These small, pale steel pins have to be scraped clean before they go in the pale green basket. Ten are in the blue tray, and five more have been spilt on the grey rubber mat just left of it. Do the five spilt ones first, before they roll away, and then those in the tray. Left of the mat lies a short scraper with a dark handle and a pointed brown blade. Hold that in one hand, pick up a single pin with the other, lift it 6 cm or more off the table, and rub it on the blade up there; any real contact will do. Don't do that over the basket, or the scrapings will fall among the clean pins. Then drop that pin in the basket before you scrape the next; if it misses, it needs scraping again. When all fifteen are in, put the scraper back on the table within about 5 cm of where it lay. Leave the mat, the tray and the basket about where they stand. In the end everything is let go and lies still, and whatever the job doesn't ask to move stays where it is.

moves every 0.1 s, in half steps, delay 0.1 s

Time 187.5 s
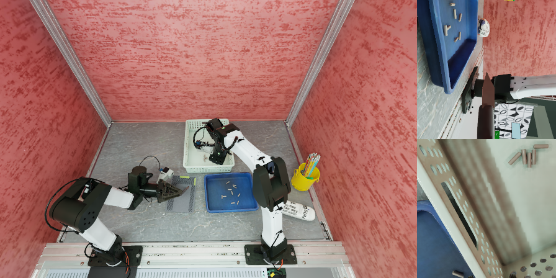C550 R509696376490598515535490593024 L469700338599513495513401502009

R537502416495482492500
R534510425498482493500
R532520431498482493500
R529526434500482494500
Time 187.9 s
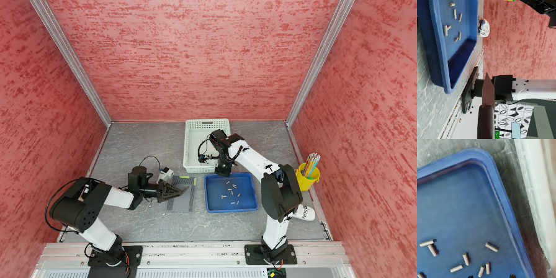C550 R514700362494600507526495596024 L469700338599513495513401502009

R526530439500482494500
R525530443502482494500
R524530451501482496500
R521524459503484497500
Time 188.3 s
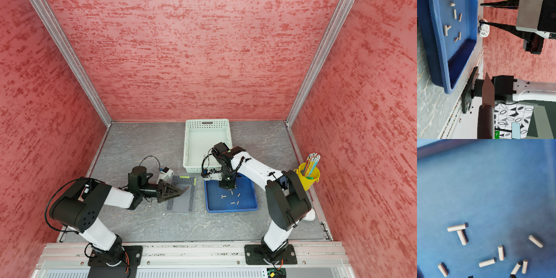C550 R519709350497600502517498599024 L469700338599513495513401502009

R516516468503488497500
R510504478505490498500
R503504492506486500500
R499506502506484500500
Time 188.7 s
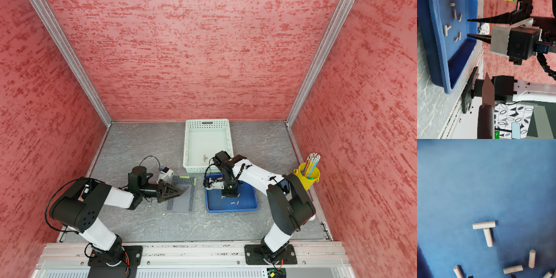C550 R521714345498600501510499599024 L469700338599513495513401502009

R496506505506482500500
R497506503505482498500
R497510501503484497500
R501514498501486496500
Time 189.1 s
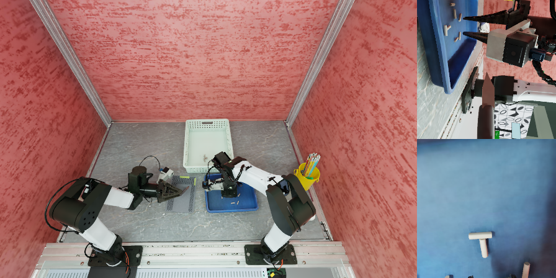C550 R519715346496600504502496600024 L469700338599513495513401502009

R503516497499486496500
R504516495499486496500
R504512495499488496500
R504510495499490496500
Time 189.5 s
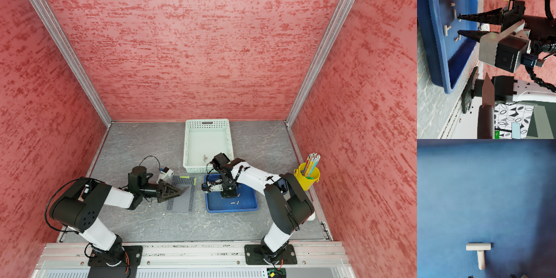C550 R518717346496600505495494600024 L469700338599513495513401502009

R506506496499494496500
R508504495
R509502493
R510502491498500495500
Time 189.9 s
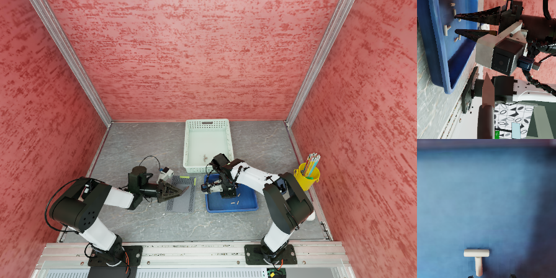C550 R518718347495600506492493599024 L469700338599513495513401502009

R510502491496500494500
R510502491496500494500
R510502491496500494500
R509500493
R509500493
R508500495
R507500494
R507500494
R507500494
R507500494
R508498495
R507498494
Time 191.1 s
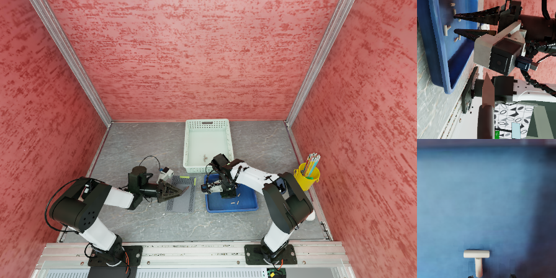C550 R518718347496600506492494599024 L469700338599513495513401502009

R507498494
R506498496
R504498495
R504498495
R504498495
R504498495
R504498495
R503498497
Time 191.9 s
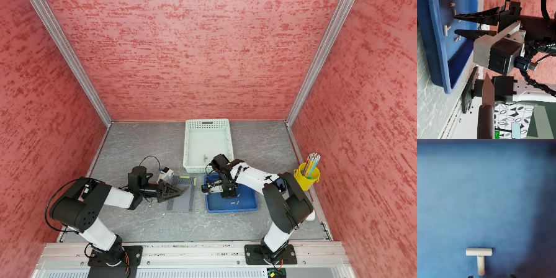C550 R518719346497600506492494599024 L469700338599513495513401502009

hold
hold
hold
hold
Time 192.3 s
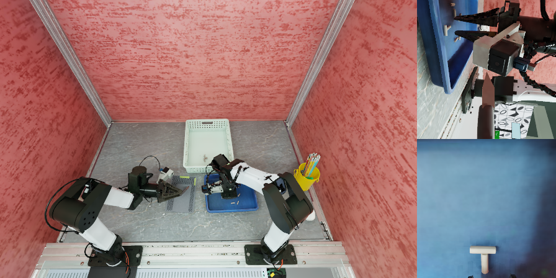C550 R519719346498600505492495600024 L469700338599513495513401502009

R500504500500502500500
R503508499496504499500
R503512497494506498500
R504516495495506496500
R503514497494506498500
R503512497496504499500
R503512497496504499500
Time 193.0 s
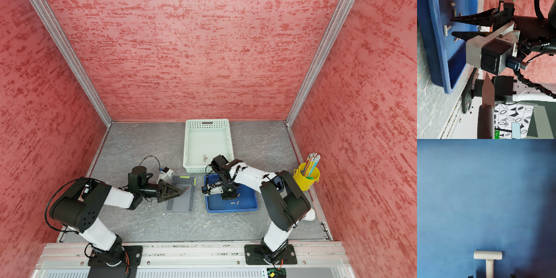C550 R519721345500600502492498600024 L469700338599513495513401502009

R503512497496504499500
R504516495495504496500
R505522493493504495500
R505518493493504495500
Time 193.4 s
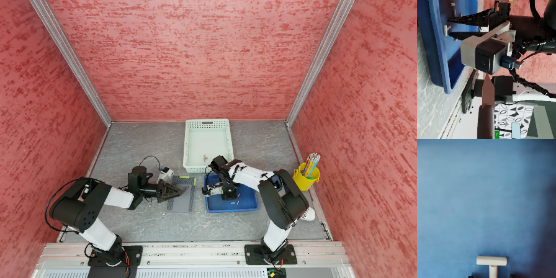C550 R520722345501600500492500600024 L469700338599513495513401502009

R505518493495504496500
R505518493494504498477
R505518493494504498477
R504518495497504497492
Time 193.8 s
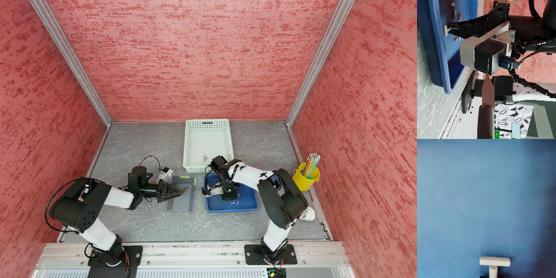C550 R520722344501600499492501600006 L469700338599513495513401502009

R504518495496504499500
R504518495496504499500
R504518495496504499500
R504500495496506499498
R504482495496506499498
R489452494500516506498
